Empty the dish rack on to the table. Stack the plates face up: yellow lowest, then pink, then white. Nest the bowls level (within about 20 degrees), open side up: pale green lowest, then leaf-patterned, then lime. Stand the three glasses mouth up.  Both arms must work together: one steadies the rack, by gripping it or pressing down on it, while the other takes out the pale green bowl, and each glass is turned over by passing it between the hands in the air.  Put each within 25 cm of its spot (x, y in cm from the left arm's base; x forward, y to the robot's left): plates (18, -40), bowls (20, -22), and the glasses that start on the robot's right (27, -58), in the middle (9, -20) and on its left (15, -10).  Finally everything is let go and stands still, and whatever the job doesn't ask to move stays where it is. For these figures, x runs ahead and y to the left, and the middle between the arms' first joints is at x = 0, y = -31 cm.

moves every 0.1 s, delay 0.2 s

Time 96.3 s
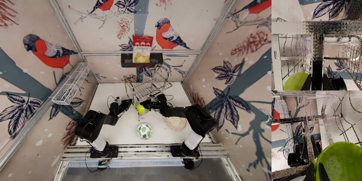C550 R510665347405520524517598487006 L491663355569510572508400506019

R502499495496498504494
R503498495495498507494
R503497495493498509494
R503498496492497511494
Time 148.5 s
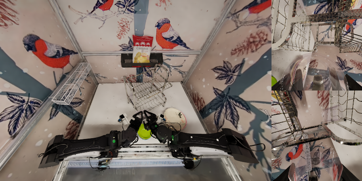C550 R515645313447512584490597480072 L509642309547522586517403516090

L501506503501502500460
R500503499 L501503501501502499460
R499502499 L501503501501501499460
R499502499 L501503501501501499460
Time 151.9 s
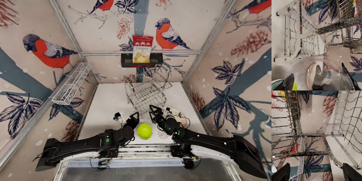C550 R528647327444511582522598502090 L498641309536536586553416513079

R506498507536486462495 L473498502503504543490
R509500503537486463500 L474503499500508543490
R510501500538486464500 L475507496498511543490
R510502499539486465500 L476515492494516542490
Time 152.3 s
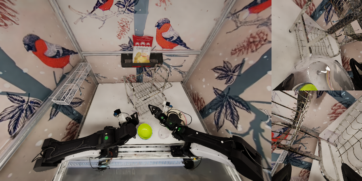C550 R531645330437504577549579536086 L492642309525548584583444508079

R509503499540486466500 L477522488491519541490
R507510504539484465495 L477531485487523538490
R505520510536482464495 L477537482485525535490
R501533521529481466500 L476547481483527529490
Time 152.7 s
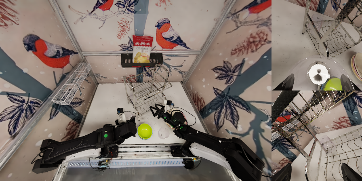C550 R535645332429499571562548563083 L487649306518563575597475497079

R497539529524479469500 L474559480481529525490
R488533534518480477500 L473564489485524519490
R484526536514482484500 L478562498490520512490
R483516525510487490500 L492546502496515505490
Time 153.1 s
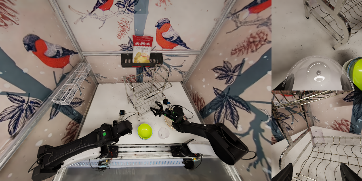C550 R537660343420510559560515579081 L476667302514581558598498479079

R486511517506492494500 L504530504501512500490
R494507508503496496500 L513516506504509497490
R498505505501498497500 L513512507505506495490
R501506504 L510506507504503496490
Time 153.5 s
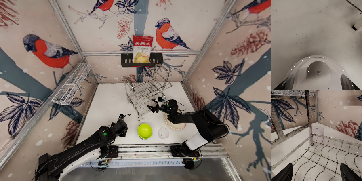C550 R532663349414511551551503586081 L472683301514585550595503469079

R501507504 L507502506503501497490
R502507504 L504502504
R502507504 L502502503
R501507503497500499500 L501502502
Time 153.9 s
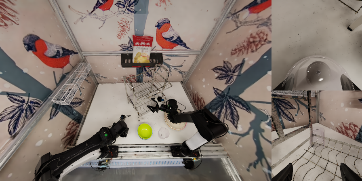C550 R531662349414510550550501586081 L474684302518583552594500467079

R501508502497500499500 L500502501
R501507501497500499500 L500502501501500501514
R502504501 L499502501501500501513
R502501501 L499502500501500501512
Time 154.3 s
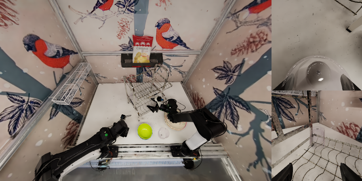C550 R531664349414512549550502587081 L475684303520583553594499467084

L497503499
L496504498
L496503499
L497502499
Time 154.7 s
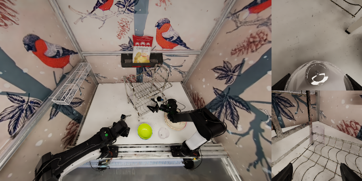C550 R531665350414513549550503587081 L475684303520582553594499467090

L497501499
L498496498
L497492497
L498482496
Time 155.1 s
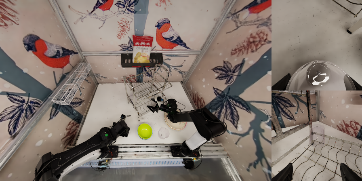C550 R531665350414513549550503587081 L474685303519582554594500467090

L499472495
L500461495
L499457494
L496465494
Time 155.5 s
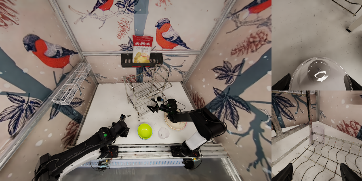C550 R531665350414513549550503587081 L474679302519582554594501466090

L495474494
L494486495498498501500
L496491496
L499493498
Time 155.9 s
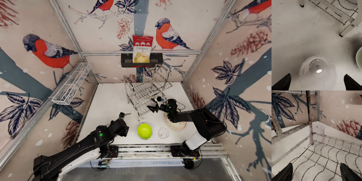C550 R531665350414513549550503587081 L473670301518583553594502466090

L501492499
L502491500
L502492500
L501496500
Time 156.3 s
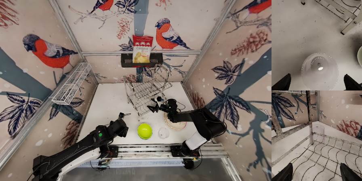C550 R531665350414513549550503587081 L473670300517583553594502466090

hold
hold
hold
R495500503
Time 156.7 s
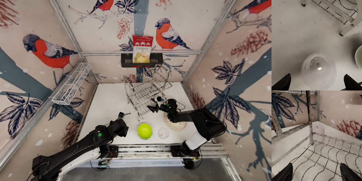C550 R531665350414513549550503587081 L473669300518583553594501467090

R490500505
R478503512
R468509518
R460515521498502500500
R460516522497503500500
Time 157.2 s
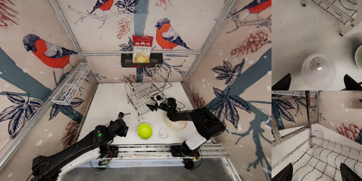C550 R525663354413510548548500588081 L473669300518583553594501467090

R473513518497504500500
R474511519498504500505
R471512520497504500505
R474515517496503500500
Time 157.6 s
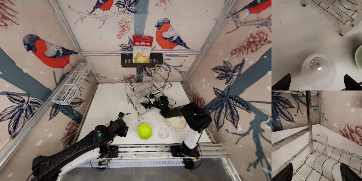C550 R515664360413509549549499587084 L473669300518583553594501467090

R471519516495503500500
R471521517495503499500
R476519514495503499500
R476520512494502498500
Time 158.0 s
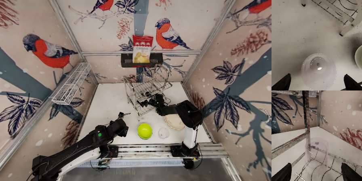C550 R507664365413507549549498587085 L473669300518583553594501467090

R479521511494502498500
R482521511494502498500
R483523509494502498500
R485523506494502498500
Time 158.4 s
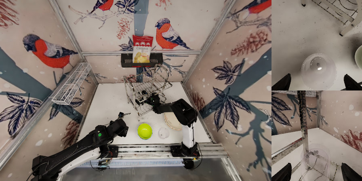C550 R500665370413507549549498587085 L473669300518583553594501467090

R484521507494502498500
R485521505494502498500
R488520504494502498500
R489520503494502498500
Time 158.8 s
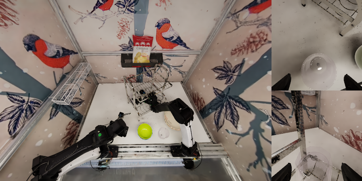C550 R496666372413507549549499587085 L473669300518583553594501467090

R489521503495502498500
R489520504495502498500
R489520503495501498500
R492520501495501498500
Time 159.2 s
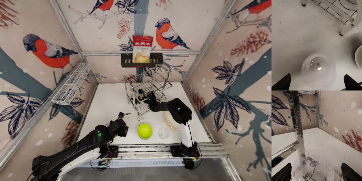C550 R494667374414508550550499587085 L473669300518583553594501467090

R494519500495501499500
R495519498495501499500
R495518498495501499500
R495516498495501499500
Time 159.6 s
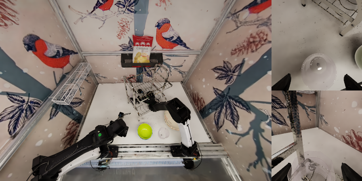C550 R493668375414508550550499587085 L473669300518583553594501467090

R495516498496501499500
R496514498496501499500
R498509499497501499500
R500503500
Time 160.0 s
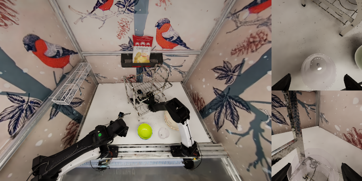C550 R492671374414511549550502587085 L473669300518583553594501467090

hold
hold
hold
hold
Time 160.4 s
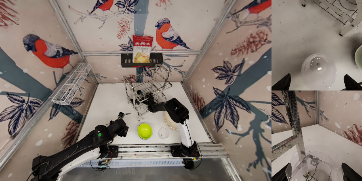C550 R492672374414511550551502586085 L473669300518583553594501467090

R500499500501500500460
R500499500501500500460
R500499500501500500460
R500499500501500500460
